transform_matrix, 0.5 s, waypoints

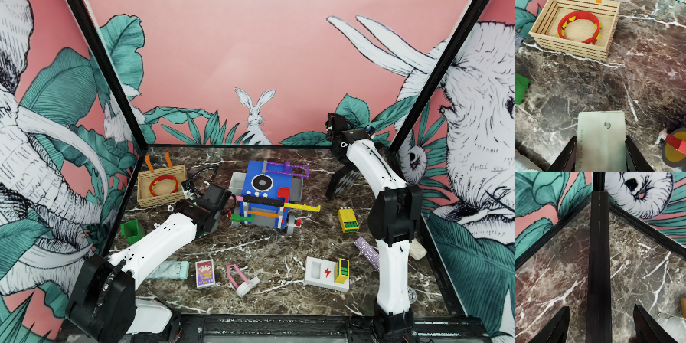R 524 -302 175, 42 -56 -72, -78 -62 2, 59. L 314 250 138, 57 36 -74, 50 -87 -4, 40. Camera -122 55 888, 63 0 -77, 0 -100 1
right matrix: 0.453 -0.785 0.423 0.524 -0.555 -0.620 -0.555 -0.302 0.698 0.017 -0.716 0.175; gripper: 0.059
left matrix: 0.652 0.500 0.569 0.314 0.348 -0.865 0.361 0.250 0.673 -0.037 -0.739 0.138; gripper: 0.040

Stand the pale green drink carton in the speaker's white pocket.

right matrix: 0.452 -0.783 0.427 0.523 -0.550 -0.621 -0.558 -0.302 0.702 0.018 -0.712 0.175; gripper: 0.060
left matrix: 0.744 0.113 0.658 0.378 0.068 -0.993 0.095 0.253 0.664 -0.026 -0.747 0.230; gripper: 0.029
